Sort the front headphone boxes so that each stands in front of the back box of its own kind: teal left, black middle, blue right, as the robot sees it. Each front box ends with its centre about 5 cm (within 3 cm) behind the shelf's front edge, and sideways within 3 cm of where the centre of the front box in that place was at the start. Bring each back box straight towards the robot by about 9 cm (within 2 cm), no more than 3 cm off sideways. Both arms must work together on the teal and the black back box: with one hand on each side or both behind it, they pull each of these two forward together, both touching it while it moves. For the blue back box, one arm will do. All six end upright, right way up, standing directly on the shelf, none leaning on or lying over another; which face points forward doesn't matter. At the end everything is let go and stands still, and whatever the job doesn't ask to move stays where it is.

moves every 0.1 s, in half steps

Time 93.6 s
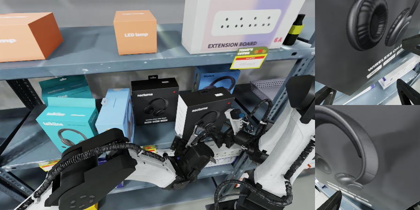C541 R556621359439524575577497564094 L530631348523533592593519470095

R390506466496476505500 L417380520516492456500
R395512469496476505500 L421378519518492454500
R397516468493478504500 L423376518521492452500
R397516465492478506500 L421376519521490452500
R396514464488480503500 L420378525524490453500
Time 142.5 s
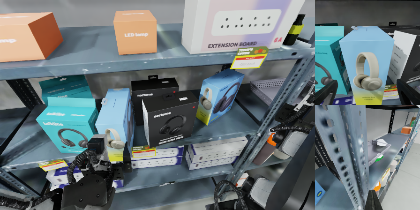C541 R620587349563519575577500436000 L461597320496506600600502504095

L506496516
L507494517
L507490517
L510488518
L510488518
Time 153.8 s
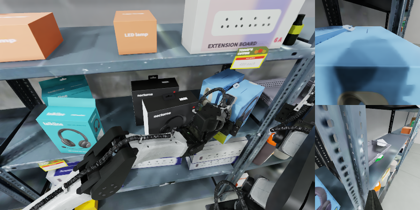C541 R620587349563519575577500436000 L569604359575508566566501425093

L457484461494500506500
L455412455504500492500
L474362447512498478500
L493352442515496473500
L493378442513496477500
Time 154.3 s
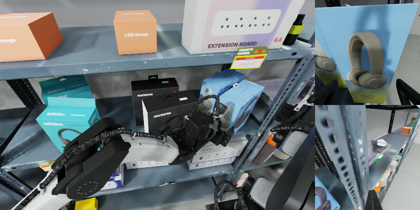C541 R620587349563519575577500436000 L561605351574514566566502425093

L480414446509498484500
L479434468504496488500
L484432491505496487500
L494424499507496486500
L494426499505496487500
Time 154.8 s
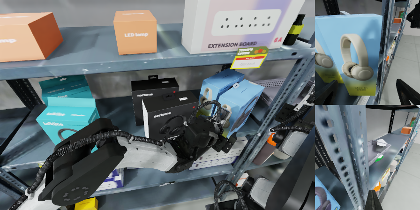C541 R620587349563519575577500436000 L559604345575513565565502424093

L494430499505496487500
L494430499505496487500
L496436501504496488500
L498456501503498491500
L500484500
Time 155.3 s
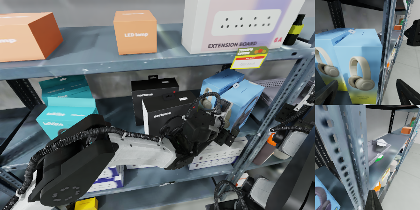C541 R620587349563519575577500436000 L558594345574506567567501426093

L500508500
L502516499
L500516500
L502516499
L483520478498506504500
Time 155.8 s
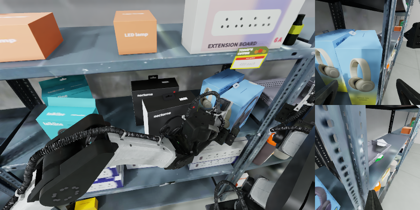C541 R620587349563519575577500436000 L558594345574506567567500426093

L464524454498510504500
L435520435498518504500
L423486424502524496500
L410460423505530487500
L400452430508532483500
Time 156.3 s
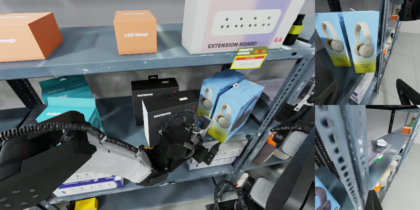C541 R620587349563519575577500436000 L540604333578516560561502421093

L384462438508534483494
L367474450507534486494
L359478455507534488481
L358476453508534487484
L359474455511534488476
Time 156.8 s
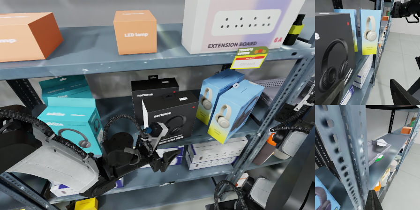C541 R620587349563519575577500436000 L507606326585516551552497414069

L359478460512532489484
L357482463513528491476
L357484466513526491484
L358488468513522494476
L361490468514520496484
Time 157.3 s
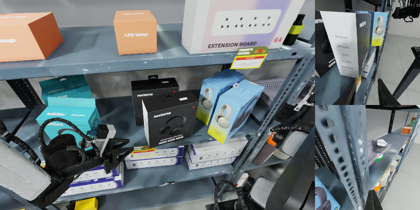C541 R620587349563519575577500436000 L472607325586513550551494414031

L370490467514518496477
L376494466513516498485
L383498466512512499487
L387500465512508499494
L392504464509504499493
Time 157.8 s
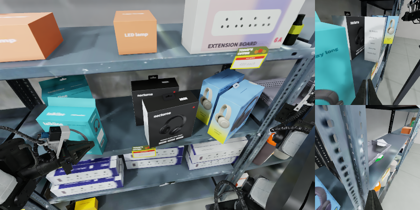C541 R620587349563519575577500436000 L440606326580509559560497420002

L392508464509500499500
L388512467506494498500
L387518468505490497500
L387526472500488493500
L388532481498486489500
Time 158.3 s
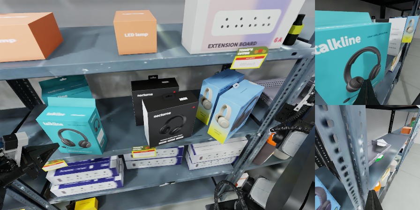C541 R620587349563519575577500436000 L411606324565505576576504435000

L409530494495492489500
L433530501495496489500
L472524497494504487500
L497524492491508487500
L509520489491510487500
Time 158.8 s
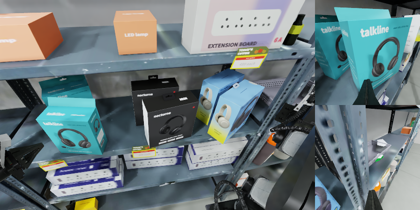C541 R620587349563519575577500436000 L399608326558504581581505442000

L511516491492510488500
L511514491494510487500
L509512492495510489500
L507510493495508489500
L504510495494506492500
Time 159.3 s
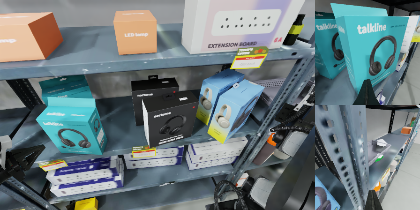C541 R620587349563519575577500436000 L400609325561503579579501439000

L502506496496502493500
L501504497
hold
hold
hold
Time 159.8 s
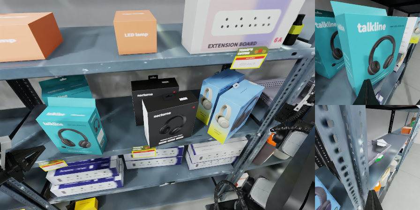C541 R620587349563519575577500436000 L400610325562503578578499438000

L480500499500492500500
L460498498500484500500
L453504512498484501500
L459508528498488501500
L472520555495494503500
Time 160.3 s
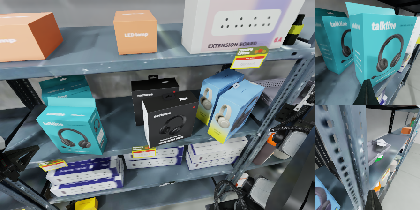C541 R620587349563519575577500436000 L394610325557503582582499443000

L481528573493494504500
L494530577496496508500
L500534572494496509500
L500532558496494508500
L501528548497494509500
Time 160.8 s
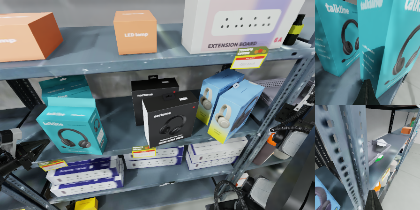C541 R620587349563519575577500436000 L394617337560507580580496440000

L503534534496494508500
L508532526497496509500
L522524519498496508500
L536516514500496507500
L547508512503498508500
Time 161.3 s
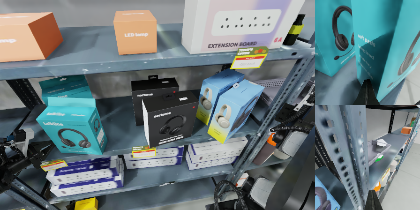C541 R620587349563519575577500436000 L398622340561511579579495439000

L548500511503500508500
L553496510502504506500
L552494509502504506500
L536494507
L521490505
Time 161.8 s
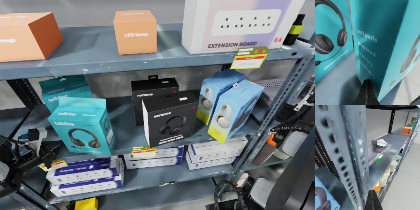C541 R620587349563519575577500436000 L407624341564513576577496436000

L501486504505498504500
L492484503505498504500
L474480501505498504500
L460474498
L458460495508498504500
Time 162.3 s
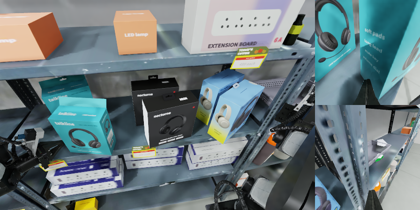C541 R620587349563519575577500436000 L403623341562514577578495438000

L470454491508498504500
L482452476507498503500
L482450466504498502500
L482454455502496503500
L485460450501496502500
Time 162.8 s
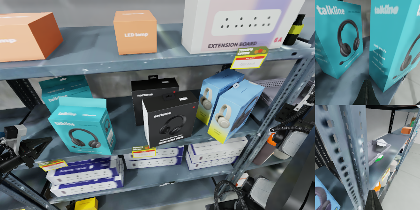C541 R620587349563519575577500436000 L396614337558513581581500442000

L493476450
L498490453496500498500
L502500467498504497500
L503504479501508497500
L504502488502510499500
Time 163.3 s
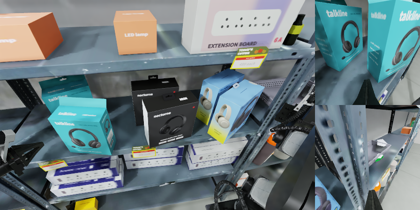C541 R620587349563519575577500436000 L394613330557514581582497443000

L502496496503508501500
L505496497503506501500
L507496496
L503492498
L503492501
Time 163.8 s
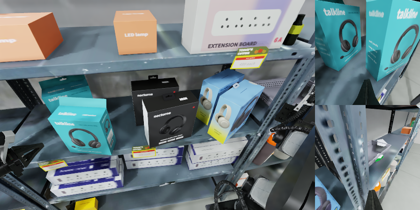C541 R620587349563519575577500436000 L394613330558514580581497441000

L501490502
L499492503
L499492503
L498494501
L498496501
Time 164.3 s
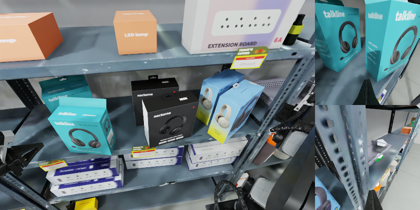C541 R620587349563519575577500436000 L394613330559513580580498440000

hold
hold
hold
hold
hold
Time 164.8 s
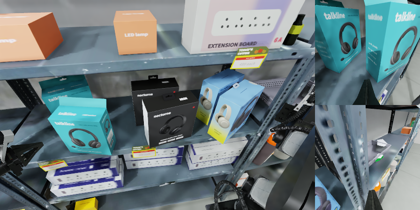C541 R620587349563519575577500436000 L394612330559513580580499440000

hold
hold
hold
hold
hold
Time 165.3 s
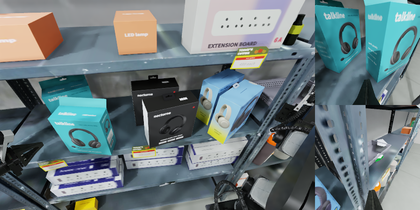C541 R620587349563519575577500436000 L394612330559513580580499440000

hold
hold
hold
